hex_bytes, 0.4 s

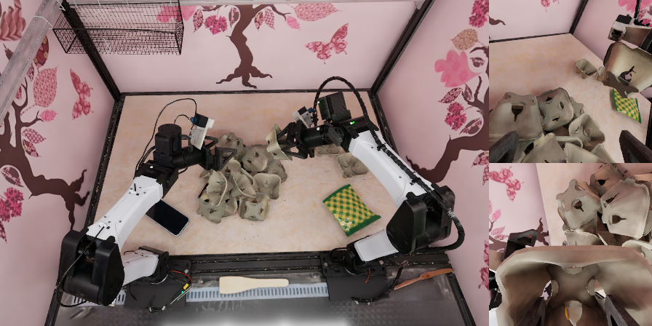R 110 680 443, -82 57 12, 56 82 -9, 53. L -63 690 443, 78 36 51, 63 -39 -67, 92. Camera 917, 0 87 49, 100 0 0

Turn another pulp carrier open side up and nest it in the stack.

974A266D85E887F76048F85475A88495861A834000
